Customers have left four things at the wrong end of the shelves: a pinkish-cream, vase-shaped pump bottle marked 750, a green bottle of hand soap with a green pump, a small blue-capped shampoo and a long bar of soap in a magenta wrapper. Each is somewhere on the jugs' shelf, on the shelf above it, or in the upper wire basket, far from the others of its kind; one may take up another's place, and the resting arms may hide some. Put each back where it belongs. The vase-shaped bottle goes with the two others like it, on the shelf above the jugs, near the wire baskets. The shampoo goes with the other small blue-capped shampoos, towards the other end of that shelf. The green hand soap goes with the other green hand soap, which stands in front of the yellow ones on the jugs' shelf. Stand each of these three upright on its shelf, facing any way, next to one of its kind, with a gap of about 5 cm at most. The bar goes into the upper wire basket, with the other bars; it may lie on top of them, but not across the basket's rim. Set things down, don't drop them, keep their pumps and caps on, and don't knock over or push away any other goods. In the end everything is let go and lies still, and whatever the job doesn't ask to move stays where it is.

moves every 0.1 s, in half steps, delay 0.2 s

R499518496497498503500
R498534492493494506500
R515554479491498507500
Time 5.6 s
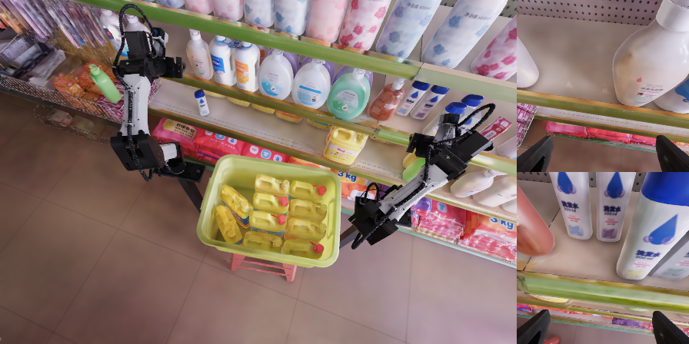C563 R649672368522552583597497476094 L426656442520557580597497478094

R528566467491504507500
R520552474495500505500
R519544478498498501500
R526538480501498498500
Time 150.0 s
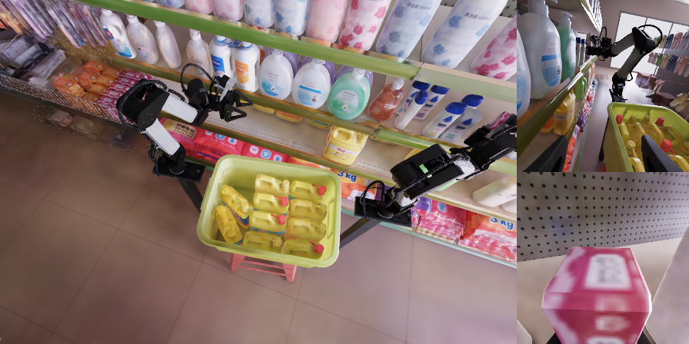C563 R706667375566509574575499433041 L498671401594492468467482407068

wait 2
R493494496501498502490 L512506507496490501512
R485490490502494506490 L525514516495478504512
R473484479502494506490 L538518510495468505506
R467488470502494508490 L548522499500462506500
R451506458501492512490 L558512484506458507500
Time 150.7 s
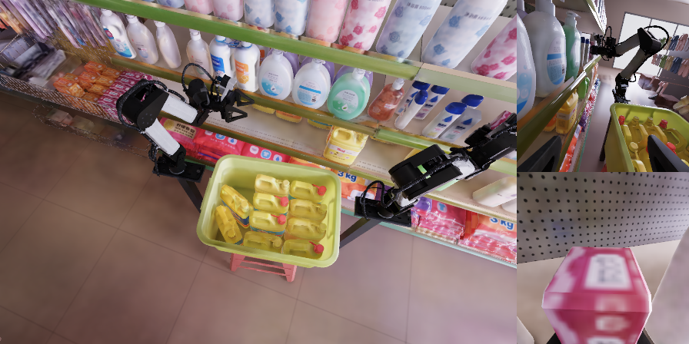C563 R705664373566507574575498433041 L500672402596492474473479406079

R439528453499490517490 L567502479510452507500
R439546459498488521490 L558496486511454509500
R434566458496486524490 L554498491512452511500
R434580456495484526490 L552496493512448513500
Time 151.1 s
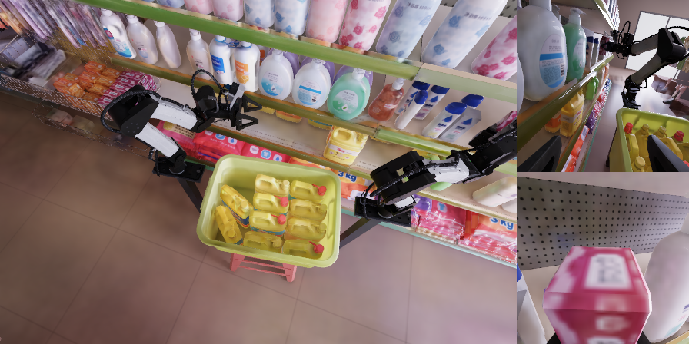C563 R698656365567501574574495433041 L509672392599495486485482403079

R439580459495484526490 L549484490513454511500
R444582458498488530490 L543478490515454510500
R450588456500492535490 L540480495516452512500
R443572475498496536490 L539482485516452514500
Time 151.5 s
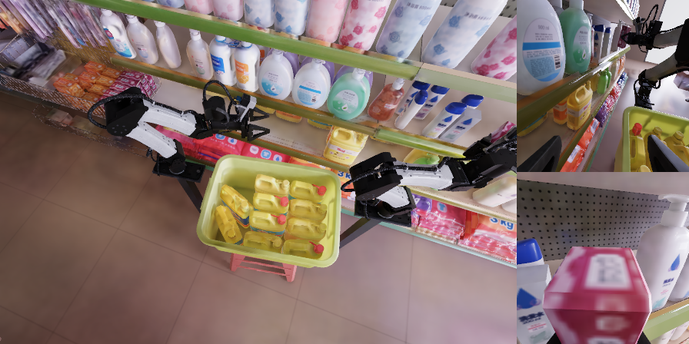C563 R690657355567502574574496433041 L517675386600505502503485401079

R432550501499494532490 L538482481517452516500
R420538533498486530490 L539484483517450516500
R421530543500482529490 L536488481516448518500
R424530547500482531490 L537484471515450517500
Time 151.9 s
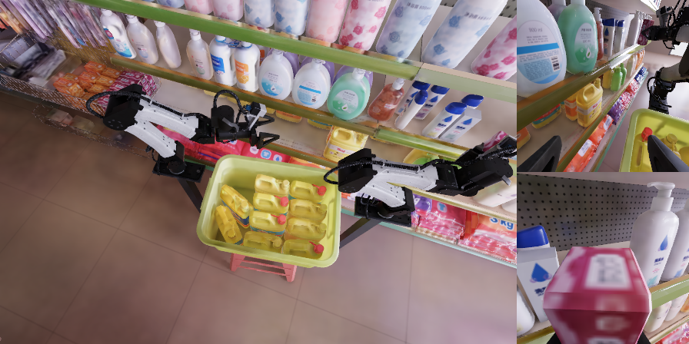C563 R682659351569506572572499431041 L523673378597513519519493402079

R430536541499486534490 L539478462514452513500
R459544524499494534490 L526480480510462507500
R457540523499492534490 L527486494507474502500
R451536524500490531490 L532488501501484498500
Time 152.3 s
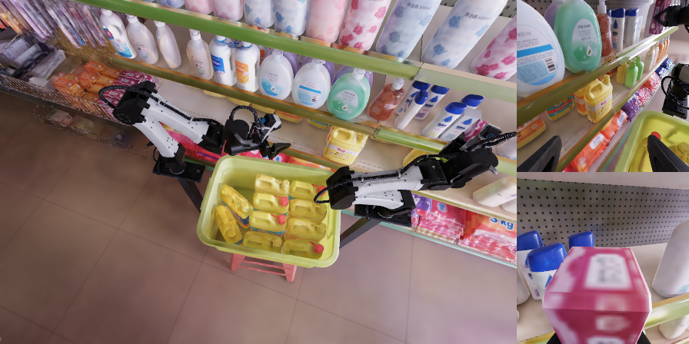C563 R668656360558507581581500442041 L530672369592519535535503406079

R438528530500486529490 L545486491500494494500
R431522534501480527490 L537484492498496494500
R436522531501480527490 L524482495498496492500
R451526524501484527490 L516478498497496490500
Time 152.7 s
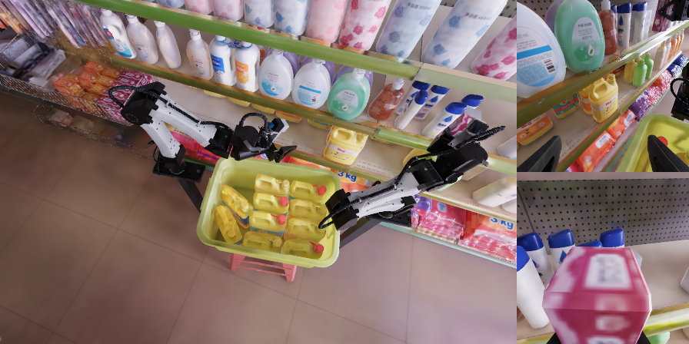C563 R657655365547509588588505452041 L534673369589520540540506408079

R452532528501482527490 L512480499498496492500
R453534532501480527490 L512482499498498492500
R461536530500484523490 L513482496498498492500
R468538528500486521490 L513482496498498492500
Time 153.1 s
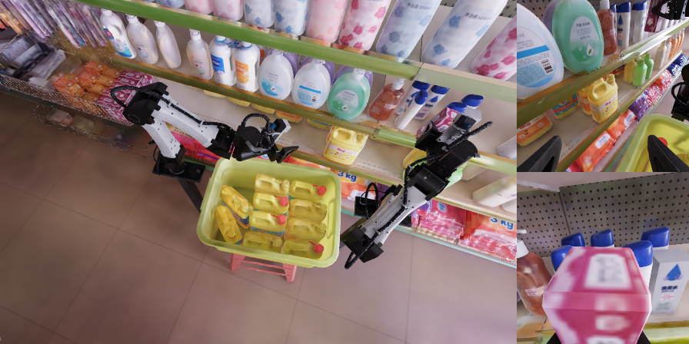C563 R644655371528508596595514471041 L534673369589520540540506408079

R470536527502488520490 L513480496498498492500
R461530532504484520490 L513482496498498492500
R452522535505480519490 L510482497498498492500
R449522539505482519490 L506486498498498492500
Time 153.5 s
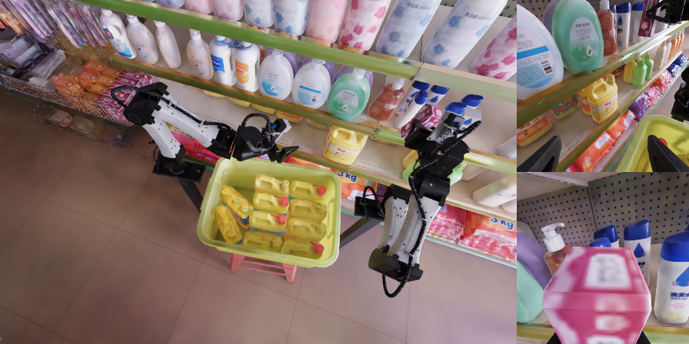C563 R634657374512509599596523486041 L535672369589520540540506408079

R446524544504482520490 L504490499498498494500
R440526546502482520490 L502490501
R438528547500484521490 L502494501
R460526536499494517490 L500496500
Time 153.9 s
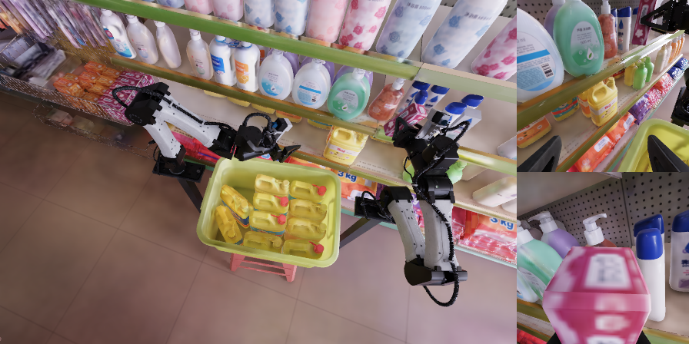C563 R622658378493505600595531505041 L536671369589518541541505409079

R457524533499494517490
R449522531499492519490
R456524527498494513490
R445530526496492514490
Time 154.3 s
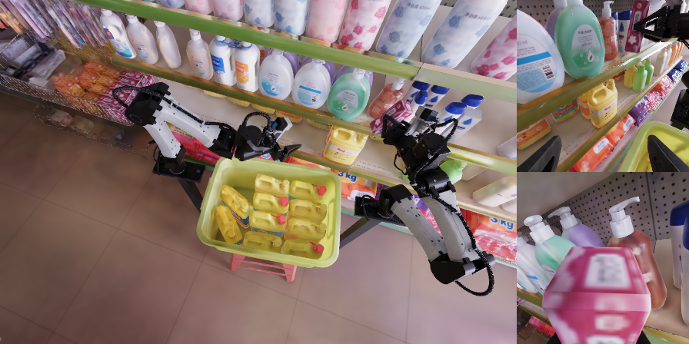C563 R612658382483503598591539515041 L536671369589517541541504409079

R440528523494492516490
R423530522493486519490
R414534518491486521490
R416532513491488521490
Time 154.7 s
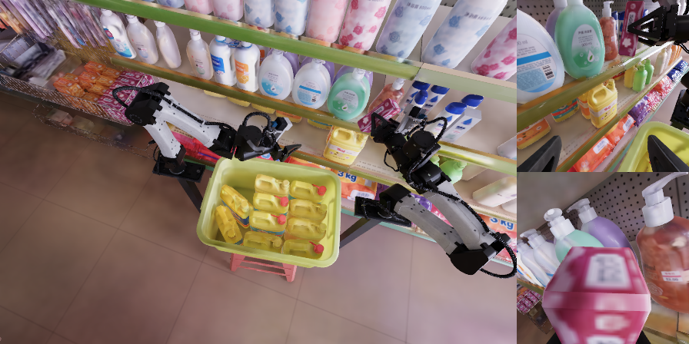C563 R601659383472503596585546523042 L536671369589517541541504409079

R418526511492488523490
R423510507494490524490
R423498505496492528490
R447496503498496521490
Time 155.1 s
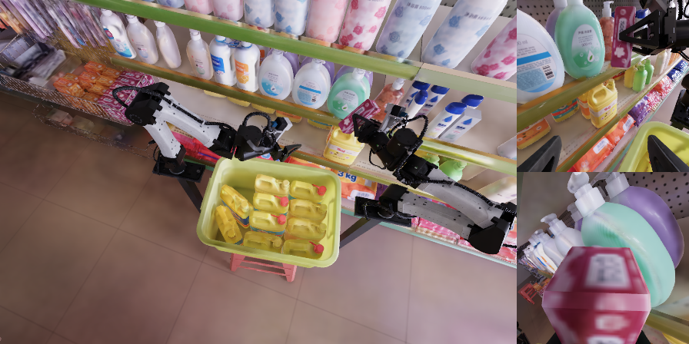C563 R586661384462504592578555530042 L536671369589517541541504409079

R444496501496496522490
R440496500494494523490
R426494496494490524490
R443494497495492520490
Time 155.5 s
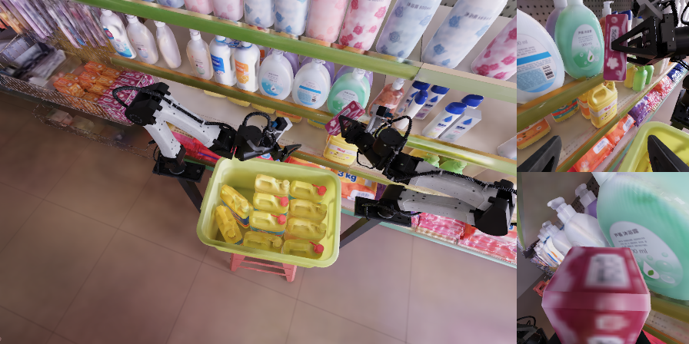C563 R576663384456505590571563531042 L536671369589517541541504409079

R454502499494496514490
R462504498495496512490
R460504497494496510490
R464510498496496507490
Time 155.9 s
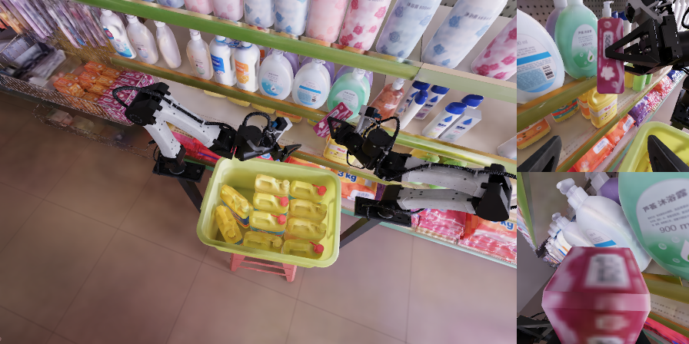C563 R567664383451505587565569532042 L536671369589517541541504409079

R470512498495498504490
R475510499497498503490
R479508500
R479510500496498501490
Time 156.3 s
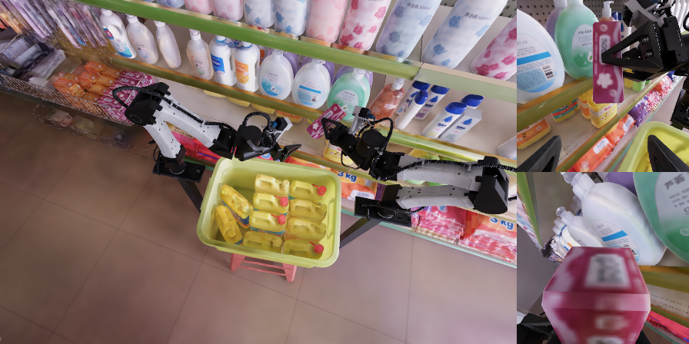C563 R562665382449506586563571533041 L536671369589517541541504409079

R479514500
R479516498496498499490
R483516499
R489514499
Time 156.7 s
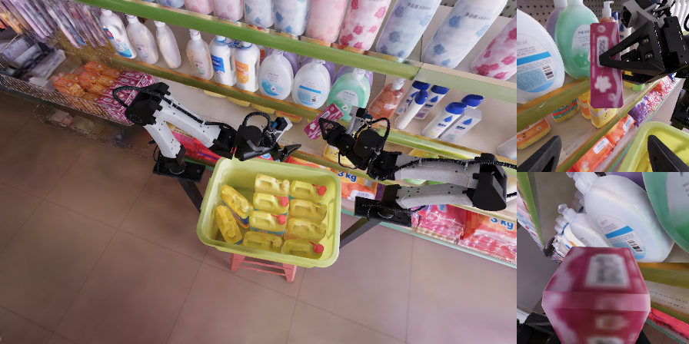C563 R559665382448506585561572533041 L536671369589517541541504409079

R492510502
R494510502
R494510502
R494510502
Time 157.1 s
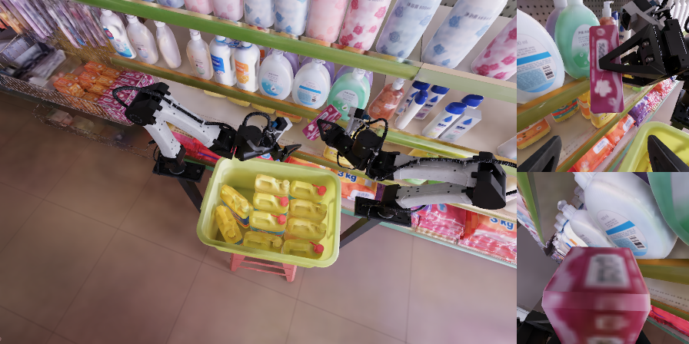C563 R559665381447506585561572532041 L536671369589517541541504409079

R494510502
R496506501
hold
hold
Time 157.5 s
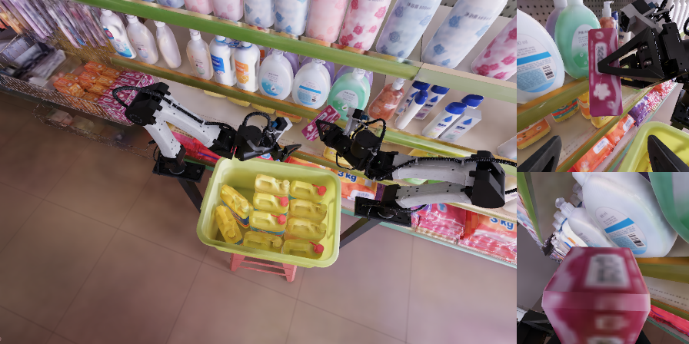C563 R558667382448507585562572532042 L536671369589517541541504409079

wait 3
L511498501495502495500
L521496500491502492500
L538500504489504491500
L553504510487504489500
L562500520489504491500
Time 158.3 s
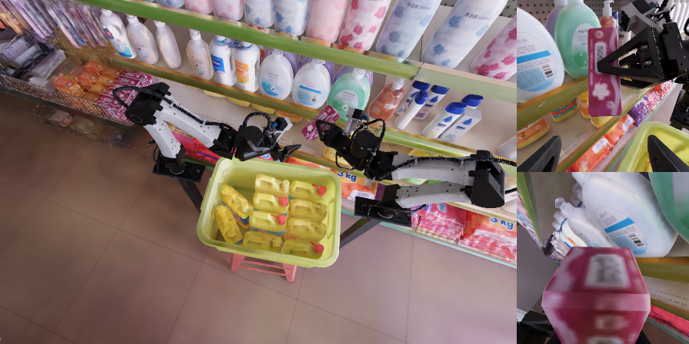C563 R558666382448507585562572532042 L537672369589518541541503409079

L565498523493504490500
L560494520495504491500
L552492516498504492500
L543490511498504492500
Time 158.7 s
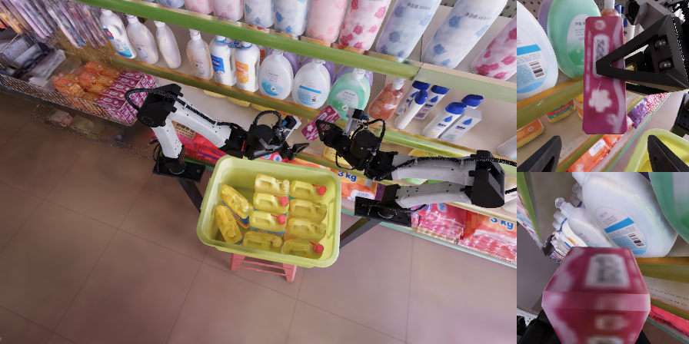C563 R558666382448507585562572532042 L546675373589519542543500410079

L538488508500504492500
L533490507500504494500
L532492510500504494500
L525492507500504494500
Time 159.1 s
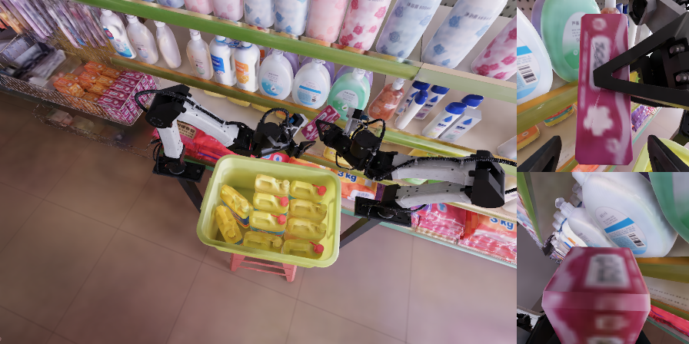C563 R558666382448507585562572532042 L550675375589519542543499410079

L518490503500504494500
L513490501500504494460
L513490501500504494460
L511490501501504496460
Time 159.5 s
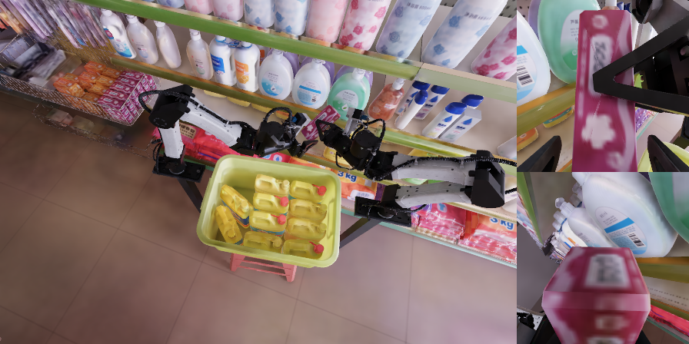C563 R558666382448507585562572532042 L552676376589519542543498410060

L511490501501502496460
R500500500500498500532 L511490501501502496460
R499500498500498500532 L511490501501502496460
R499502498499498498528 L509490502
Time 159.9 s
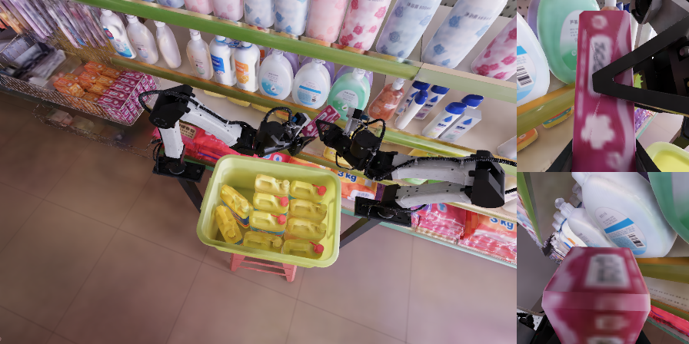C563 R558666382448507585562572532044 L552676376589519541542498409043

R499514498 L507480502500502494490
R501518498498498492500 L504476501500502492490
R501518498498498492500 L504476501500500492490
R502518499498500492500 L502480499500500494490
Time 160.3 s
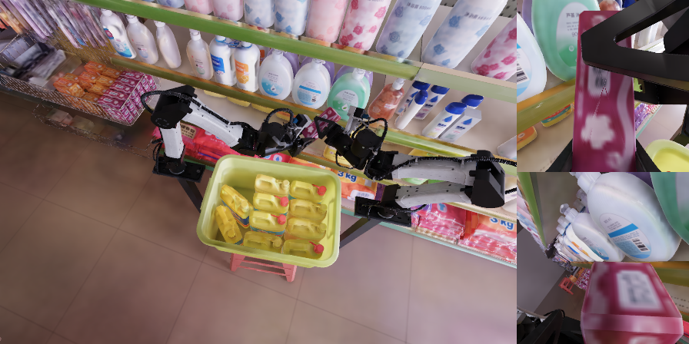C563 R558664382448505585560573532072 L553677376589520540541499409043

R502518499498500494500 L502482499500500494490
R502518499498500494500 L500486500
R514536492495502489500 L500488500
R529554484493506483500 L500490500
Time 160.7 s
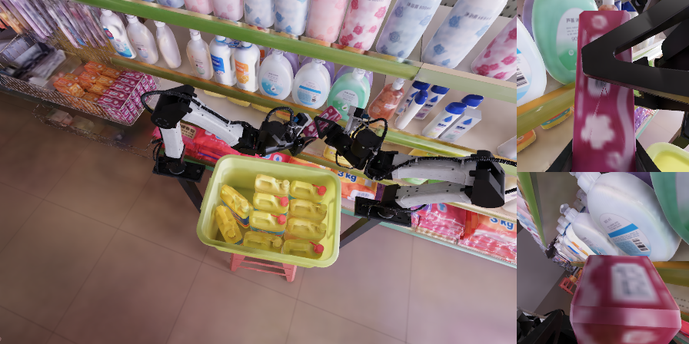C563 R558664382448505585560573532072 L553676376590519540541499409043

R540552472493508481500 L498494501
R546540464494510485500 L498494501
R551516452497510490500 L482492511501494496490
R554506441498510494500 L467486522504488493490
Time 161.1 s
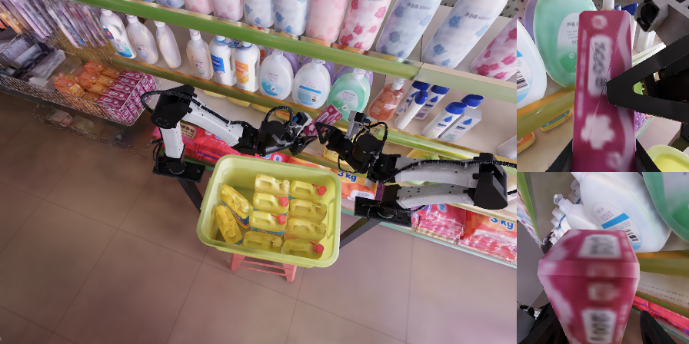C563 R561668377447509585563571532072 L553675376590518540541498409043

R546510456498510494500 L464488521504486493490
R535510471499510496500 L439494536506478492490
R526514480496508495500 L420494548507472490490
R517512481496504495500 L416494549507470490490
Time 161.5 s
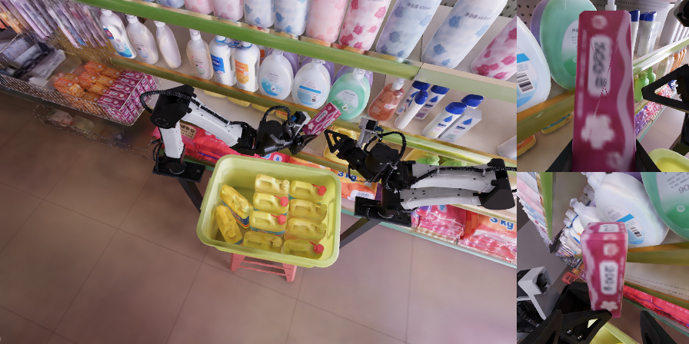C563 R566663368446505584560573534072 L551674378589514543544498410043

R516512491497506497500 L411492554509468487490
R515514502499508496500 L408490555509466487490
R512516505498508494500 L400496558509466489490
R509516504498506494500 L397496561509464489490
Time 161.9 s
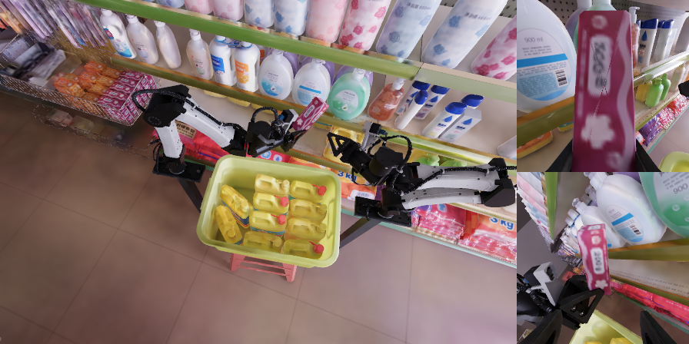C563 R566663365445505583559573535072 L541674383584507553554499416043

R509516504498506494500 L395496561507464490490
R509514504498506494500 L396500559508464491490
R507514502499506496500 L396504557506464492490
R505510503 L395506555507464494490
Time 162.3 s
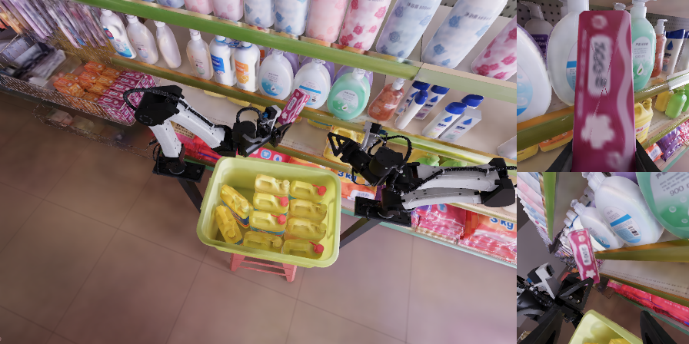C563 R567664365446506584560572534072 L528672391576499565565498424043

R502508501 L396510552505466496490
R502504501 L396510550505466496490
L396510550504466499490
L399514547504468501490
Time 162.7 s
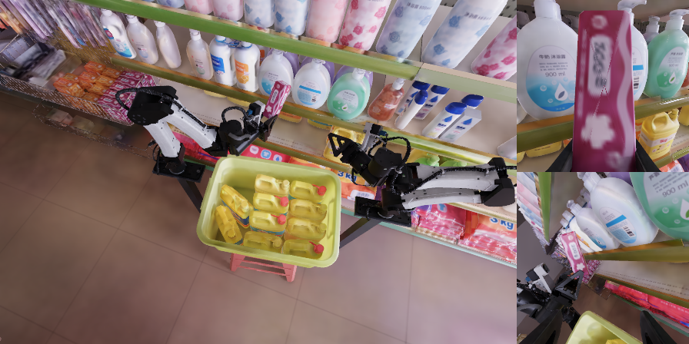C563 R568665366448507585562572532072 L515671398565493576576496435043

L397516546502468501490
L397518546503468503490
L402522542502470506490
L404522542500470506490
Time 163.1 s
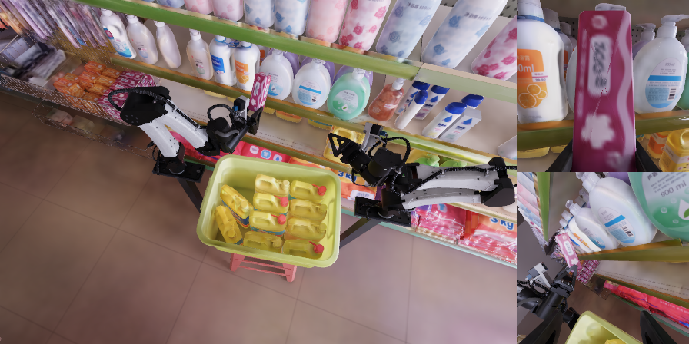C563 R568665366448507585562572532072 L501670405552489585585493447043

L403524540500470508490
L407528537499472511490
L407532537499470513490
L408532536498470513490
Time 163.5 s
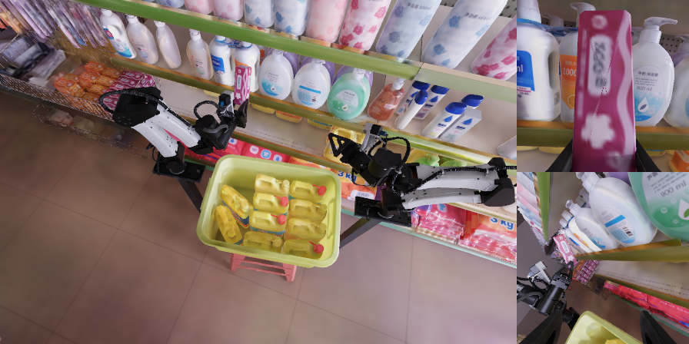C563 R568665366448507585562572532072 L487668412537486592591488461043

L414534533496472516490
L414536533495472518490
L412542533493470521490
L424552532493472527490
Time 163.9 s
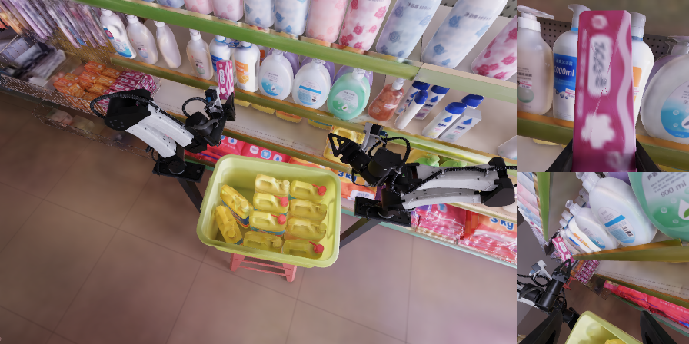C563 R568665366448507585562572532072 L473666418521485597595482476043

L426558531490472530490
L428558531490472530490
L429556528489472526490
L430560530486472525490
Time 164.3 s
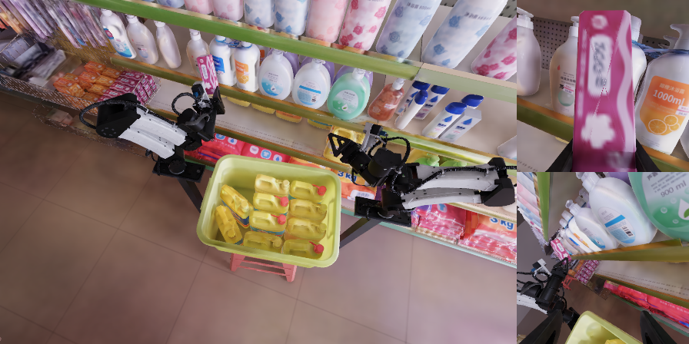C563 R568665366448507585562572532072 L459666424503486599597478494043

L430560532484472523490
L436560531483476521490
L441562535481476520490
L445562541478476519490
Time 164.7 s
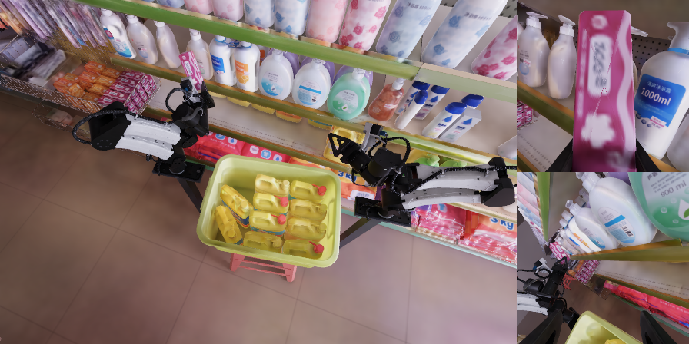C563 R568665366448507585562572532072 L445666429483488598596474514043

L451558541478478517490
L455554540477482513490
L456552542474484511490
L448560544469482509490
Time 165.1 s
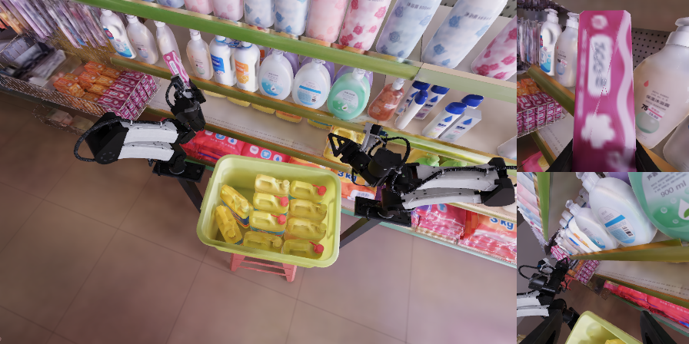C563 R568665366448507585562572532072 L433670434464493593591476533043

L444566543465482508490
L443570541462484505490
L440572538459484501490
L437572535458484497490
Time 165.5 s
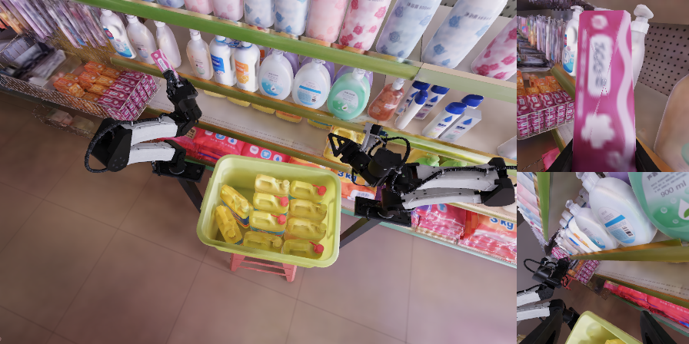C563 R568665366448507585562572532072 L420672441449499586584477550043

L433570529459484493490
L432570525457484489490
L431570522457484487490
L429568520456484485490
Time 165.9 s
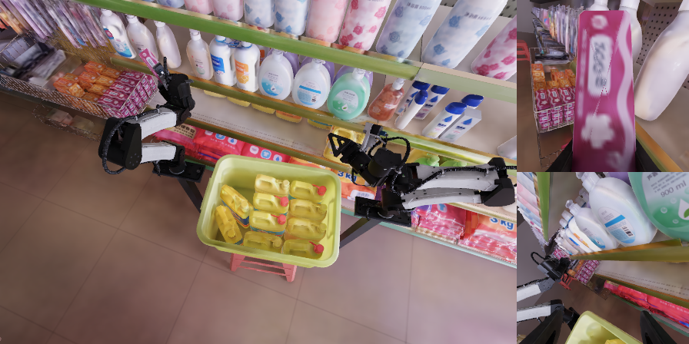C563 R568665366448507585562572532072 L408676447438512578576481563043

L426568517456484483490
L429566512457484481490
L430566509459484478490
L429566508460486478490
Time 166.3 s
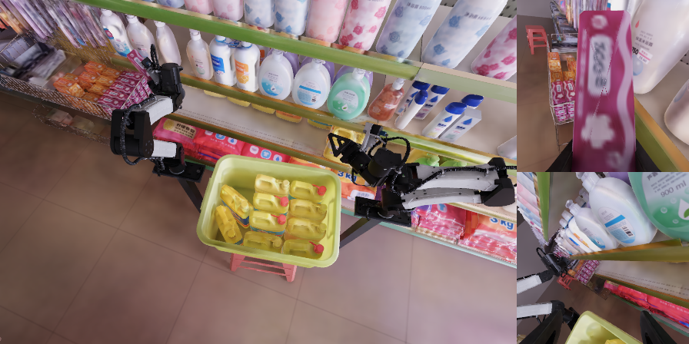C563 R568665366448507585562572532072 L394679451431527567566485573043

L431566505460486478490
L430566503460488478490
L433566505462492475490
L435564504462492477490
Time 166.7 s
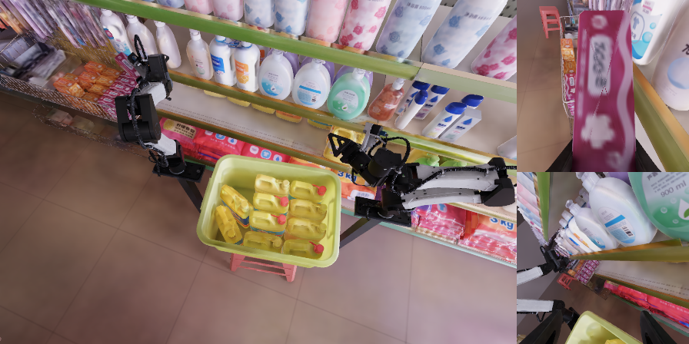C563 R568665366448507585562572532072 L381684455429541557558490581043

L435566504464494477490
L437568505464498475490
L438568503464498475490
L438568503466500476490
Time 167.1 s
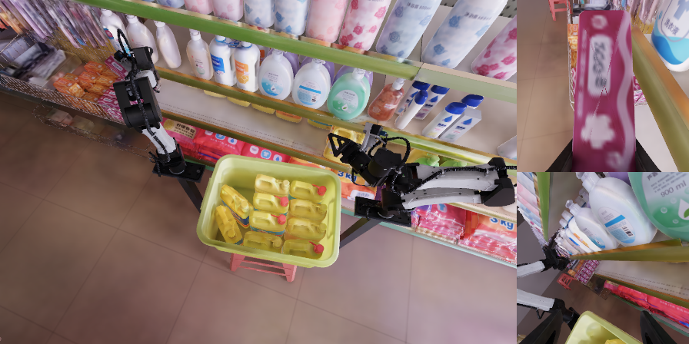C563 R568665366448507585562572532072 L367688459431554548553492585043

L441570504466502476490
L444572501468504476490
L445574503468504476490
L445574503470504475490
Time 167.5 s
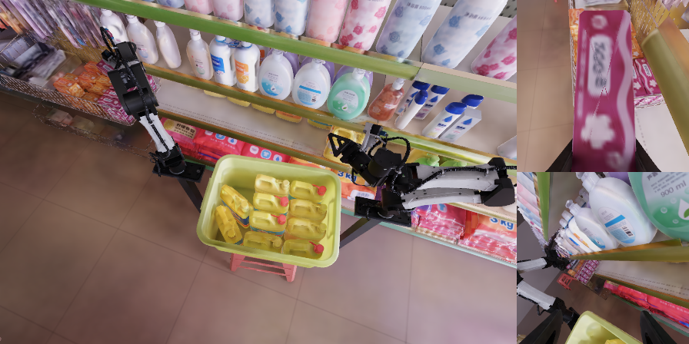C563 R568665366448507585562572532072 L354694463435564542551495586043

L447574505472504475490
L450578506473504477490
L454582507474504476490
L462580507475504478490
